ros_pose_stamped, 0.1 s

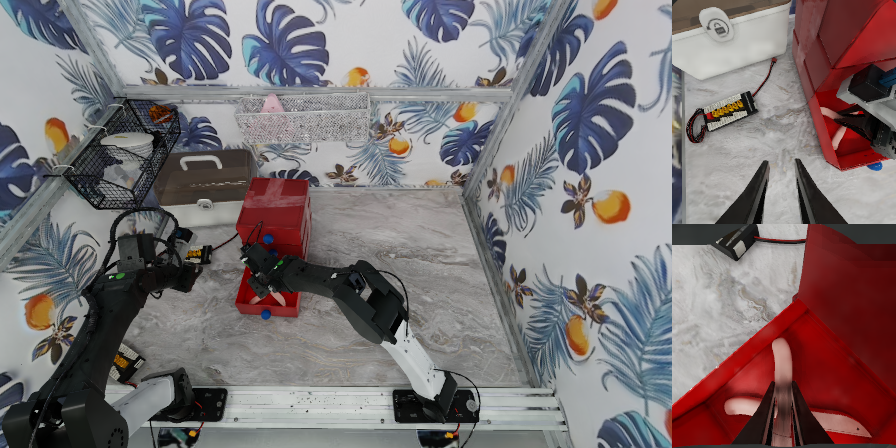R 327 159 44, 40 41 -82, 71 -71 -1, 17. L 290 312 167, 62 -17 -77, -27 -96 0, 29. Camera -120 -64 872, 63 0 -78, 0 -100 0
right_pose: {position: {x: 0.3273, y: 0.1595, z: 0.0437}, orientation: {x: -0.882, y: -0.365, z: -0.275, w: 0.117}}
right_gripper: {position: 0.0167}
left_pose: {position: {x: 0.2903, y: 0.3124, z: 0.1667}, orientation: {x: 0.931, y: -0.128, z: 0.339, w: 0.047}}
left_gripper: {position: 0.0295}

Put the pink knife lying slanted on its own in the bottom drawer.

right_pose: {position: {x: 0.3293, y: 0.1554, z: 0.0306}, orientation: {x: -0.881, y: -0.368, z: -0.272, w: 0.118}}
right_gripper: {position: 0.0000}
left_pose: {position: {x: 0.2903, y: 0.3124, z: 0.1668}, orientation: {x: 0.930, y: -0.128, z: 0.340, w: 0.046}}
left_gripper: {position: 0.0299}
